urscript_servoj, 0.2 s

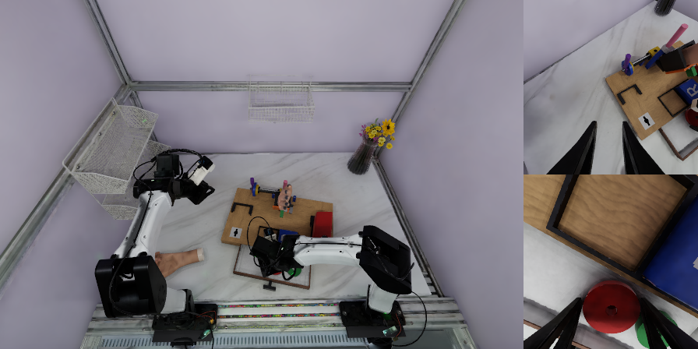R joints 68 104 62 -38 12 49, 164 7 23, 25 8 -97, 30 -95 0, 73. L joints 5 82 71 -44 30 36, 368 245 216, 53 -47 -70, -67 -74 -1, 34. Camera -119 71 883, 63 -2 -77, -2 -100 1
servoj([1.1817, 1.8075, 1.0874, -0.6601, 0.2121, 0.8554]) # right
rq_move(59) # right
servoj([0.0814, 1.4320, 1.2459, -0.7664, 0.5299, 0.6369]) # left
rq_move(164) # left

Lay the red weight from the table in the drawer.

servoj([1.1774, 1.8139, 1.0926, -0.6651, 0.2092, 0.8515]) # right
rq_move(28) # right
rq_move(165) # left
